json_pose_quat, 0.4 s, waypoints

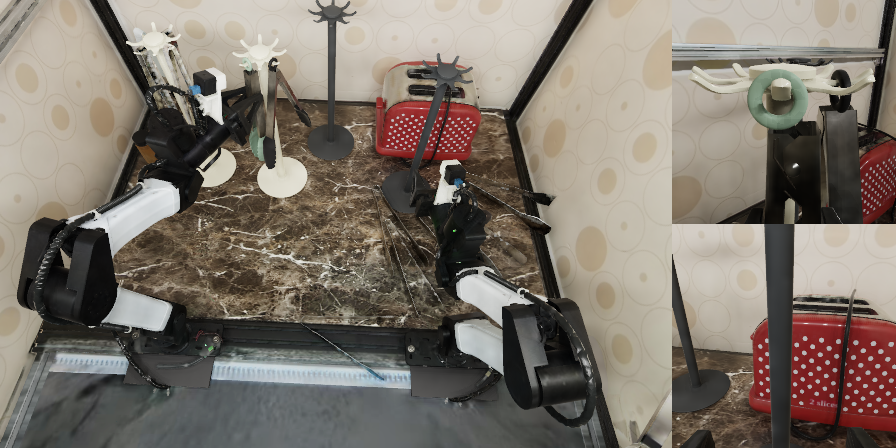R 341 -246 200, 99 16 0, 16 -99 0, 68. L 417 144 329, 78 -60 14, -61 -79 1, 27. Camera -158 -40 862, 48 0 -88, 4 -100 2
{"right": {"position": [0.341, -0.246, 0.200], "rotation": [0.059, -0.705, -0.057, -0.705], "gripper": 0.068}, "left": {"position": [0.417, 0.144, 0.329], "rotation": [0.247, 0.622, -0.207, 0.714], "gripper": 0.027}}

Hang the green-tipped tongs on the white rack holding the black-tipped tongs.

{"right": {"position": [0.341, -0.245, 0.200], "rotation": [0.059, -0.705, -0.057, -0.704]}, "left": {"position": [0.417, 0.143, 0.332], "rotation": [0.244, 0.618, -0.209, 0.718], "gripper": 0.000}}
